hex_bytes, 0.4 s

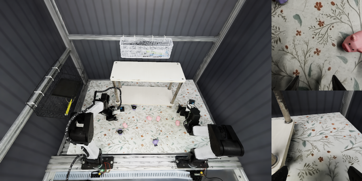R 405 789 493, 14 31 94, 99 0 -15, 94. L -147 843 425, 42 90 10, 14 4 -99, 51. Camera 885, 1 77 64, 100 -1 0

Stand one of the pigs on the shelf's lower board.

80080080080080080000090F8DB870640986A9D789
